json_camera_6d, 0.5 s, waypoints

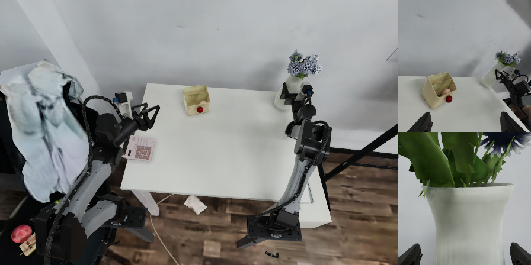R 449 -224 1068, -3 -96 29, 100 -2 4, 93. L -176 -93 826, 60 -66 45, 72 21 -66, 71. Camera 965, 2 -52 -86
{"right": {"position": [0.449, -0.224, 1.068], "rotation": [0.034, -0.289, -0.957, 0.999, -0.020, 0.042], "gripper": 0.093}, "left": {"position": [-0.176, -0.093, 0.826], "rotation": [-0.338, -0.720, -0.605, 0.721, 0.214, -0.659], "gripper": 0.071}}

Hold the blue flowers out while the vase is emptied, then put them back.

{"right": {"position": [0.453, -0.155, 1.020], "rotation": [0.039, -0.405, -0.913, 0.999, -0.004, 0.044], "gripper": 0.093}, "left": {"position": [-0.176, -0.093, 0.826], "rotation": [-0.334, -0.727, -0.600, 0.725, 0.208, -0.656], "gripper": 0.072}}
